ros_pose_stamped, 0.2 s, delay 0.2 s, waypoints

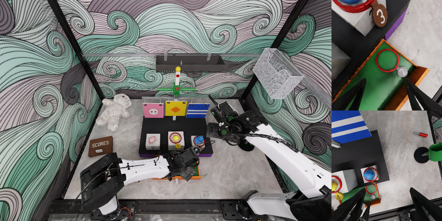R 283 -200 215, 40 -10 -91, -24 -97 0, 97. L 189 -46 57, 33 -36 -87, -77 -63 -3, 81. Camera -55 59 792, 65 0 -76, 0 -100 0
right_pose: {position: {x: 0.2834, y: -0.2004, z: 0.2149}, orientation: {x: 0.970, y: -0.117, z: 0.211, w: 0.027}}
right_gripper: {position: 0.0966}
left_pose: {position: {x: 0.1892, y: -0.0464, z: 0.0573}, orientation: {x: 0.873, y: -0.419, z: 0.233, w: 0.093}}
left_gripper: {position: 0.0807}

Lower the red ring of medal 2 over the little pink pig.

right_pose: {position: {x: 0.2797, y: -0.1990, z: 0.2228}, orientation: {x: 0.970, y: -0.119, z: 0.211, w: 0.013}}
right_gripper: {position: 0.0970}
left_pose: {position: {x: 0.1980, y: -0.0618, z: 0.0589}, orientation: {x: 0.871, y: -0.406, z: 0.251, w: 0.118}}
left_gripper: {position: 0.0793}
